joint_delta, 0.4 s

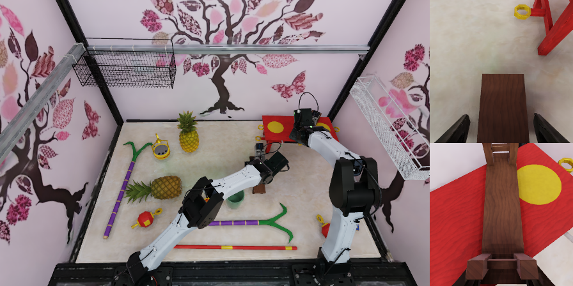R joints 3 116 91 -27 25 30, 526 -346 138, 59 -40 -70, -57 -82 -2, 48. L joints -54 148 130 -42 -35 -46, 425 -130 47, 70 -1 -71, 0 -100 1, 73. Camera -118 65 880, 63 -1 -77, -1 -100 0

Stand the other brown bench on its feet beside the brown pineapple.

R500502498500504497492 L486472476491493489501
